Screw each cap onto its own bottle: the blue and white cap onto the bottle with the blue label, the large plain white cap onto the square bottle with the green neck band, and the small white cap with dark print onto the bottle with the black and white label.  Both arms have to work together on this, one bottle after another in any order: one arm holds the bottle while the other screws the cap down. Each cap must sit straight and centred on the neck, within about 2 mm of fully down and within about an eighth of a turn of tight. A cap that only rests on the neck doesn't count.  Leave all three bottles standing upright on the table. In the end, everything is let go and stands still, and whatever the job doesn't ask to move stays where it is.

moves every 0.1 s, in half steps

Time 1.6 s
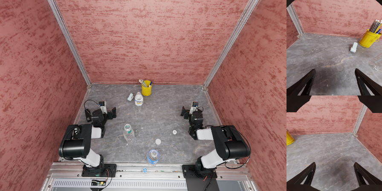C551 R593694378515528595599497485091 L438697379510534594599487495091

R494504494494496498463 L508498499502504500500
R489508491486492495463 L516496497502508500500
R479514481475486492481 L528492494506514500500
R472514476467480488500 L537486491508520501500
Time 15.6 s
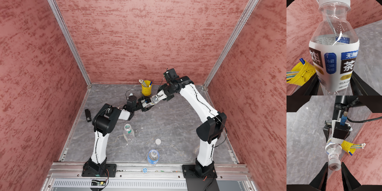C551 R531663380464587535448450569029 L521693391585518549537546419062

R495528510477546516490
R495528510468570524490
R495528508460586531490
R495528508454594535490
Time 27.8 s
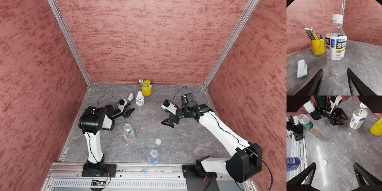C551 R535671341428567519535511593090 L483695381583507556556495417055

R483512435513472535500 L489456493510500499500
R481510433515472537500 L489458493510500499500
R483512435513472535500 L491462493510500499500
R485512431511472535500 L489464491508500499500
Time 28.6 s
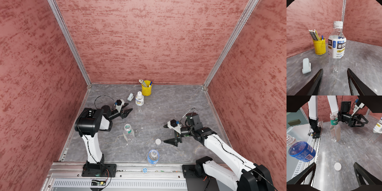C551 R534682318409541506511511599090 L479692379582507557557495418055

R493510430510472533500 L490470495506498500500
R495512426508472533500 L492472499506498500500
R497510426509470535500 L494474498504496500500
R497510428508472533500 L494474500504496500500
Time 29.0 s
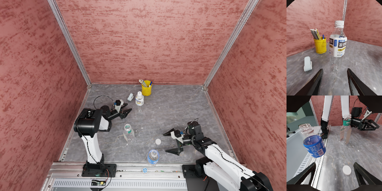C551 R534687307404527496498507600090 L477693378581508558558494419055

R497504436506472528500 L494474500504496502500
R496496446506474524500 L494474504506496502500
R497494454503476520500 L494476504506496502500
R497498456501478516500 L494476506508494501500
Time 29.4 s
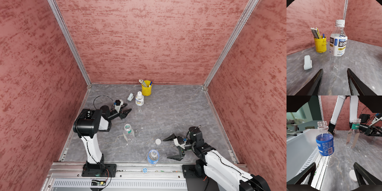C551 R535689299402516488488501599090 L477693378581509558559492419055

R497500462499480514500 L494476506508494501500
R498498468499484512500 L496476506508494501500
R498498472497486508500 L496476504508496499500
R492496478496486506500 L496478506506494500500
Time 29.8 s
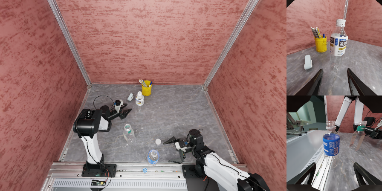C551 R535689295402511483483498598090 L477693378581509559559492420055

R487494483496484502500 L494478506506494502500
R483498485494484500500 L495480508506494502500
R485498489494486500500 L494482506506494502500
R490494495496490500500 L494478506506494502500
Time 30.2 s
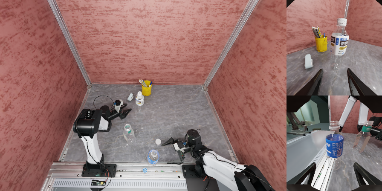C551 R533690293403511477477500597090 L476694379580510559560491421055

R492492499498494500500 L494478506506494502500
R494490498 L496478506506496502500
R494490498 L496476504508496501500
R494490500 L496474504508496501500
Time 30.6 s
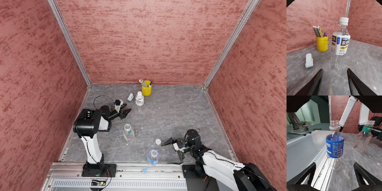C551 R533690293404511476475500597090 L476694379579510560561491422055

R496492500 L498476504508498499500
R498496500 L498482504506498500500
L500492502
L500494502
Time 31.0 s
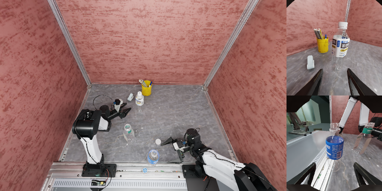C551 R532689293404510475474499597090 L476692379579509561562492422055

L500494500
L502494500
L500496500
hold
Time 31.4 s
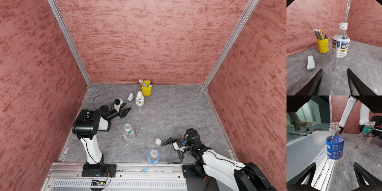C551 R532689293404511474474501597090 L476691379578509561562493422055

hold
hold
hold
hold
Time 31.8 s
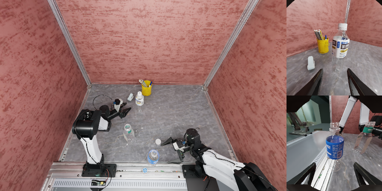C551 R532689293404511474474501597090 L476691379578508561562493422055

hold
R484508499500494502500
R470514496502486502500
R458520497504482502500
R454512501512484505500
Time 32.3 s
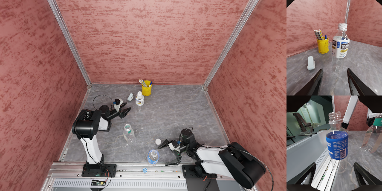C551 R529694291407511465466511593090 L476691379578508561562493422055

R451502512521486511500
R451502514521488513500
R465500513517494511500
R472502504515496509500
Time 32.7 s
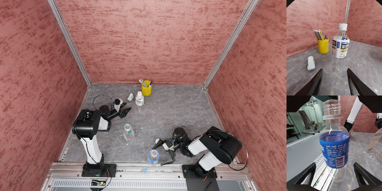C551 R521696291412510455455507589090 L476691379578508562562493422055

R476502498515496507500
R476508496510494505500
R482506501508498503500
R486508503506502504500
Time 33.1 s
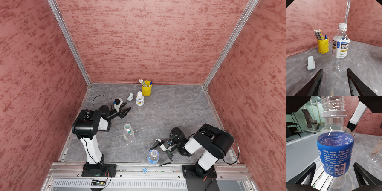C551 R518697289414510450450503587090 L476691379578508562562493422055

R486508501506506502500
R484510497506506502500
R484508499506508502500
R484508501506508502500
